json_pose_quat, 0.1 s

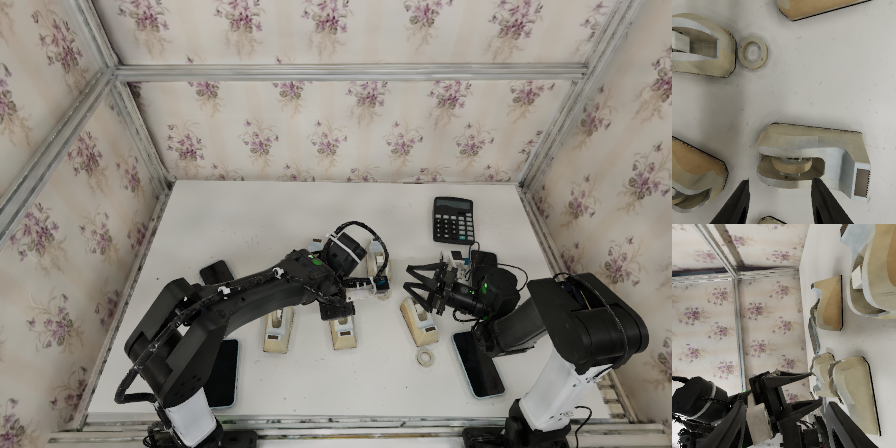R 313 -120 136, 46 88 -6, -9 -2 -100, 57. L 279 28 93, 27 -27 -93, -96 -13 -24, 44. Camera -135 59 870, 64 -2 -77, -1 -100 1
{"right": {"position": [0.313, -0.120, 0.136], "rotation": [0.671, -0.700, 0.199, -0.141], "gripper": 0.057}, "left": {"position": [0.279, 0.028, 0.093], "rotation": [0.009, 0.728, -0.658, 0.193], "gripper": 0.044}}

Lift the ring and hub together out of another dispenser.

{"right": {"position": [0.316, -0.122, 0.155], "rotation": [0.681, -0.686, 0.189, -0.175], "gripper": 0.058}, "left": {"position": [0.279, 0.027, 0.093], "rotation": [0.009, 0.727, -0.658, 0.194]}}
